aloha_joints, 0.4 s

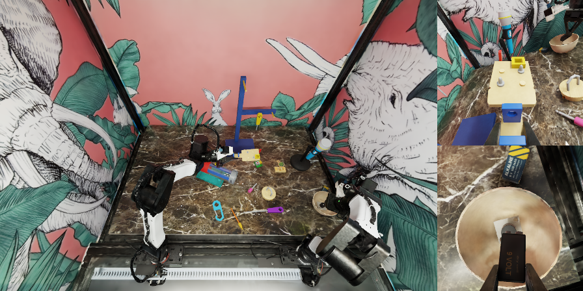R joints -46 69 43 -50 -10 -21, 183 -452 84, 28 -7 -96, -39 -92 -5, 25. L joints -23 111 66 26 57 36, 387 -24 184, 12 -98 -17, -94 -5 -35, 20. Camera -106 52 886, 62 0 -78, 0 -100 0
[-0.399, 1.935, 1.159, 0.460, 0.990, 0.632, 0.21, -0.795, 1.196, 0.754, -0.875, -0.172, -0.372, 0.27]

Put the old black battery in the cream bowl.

[-0.399, 1.935, 1.159, 0.460, 0.990, 0.632, 0.00, -0.796, 1.194, 0.684, -0.749, -0.137, -0.362, 0.00]
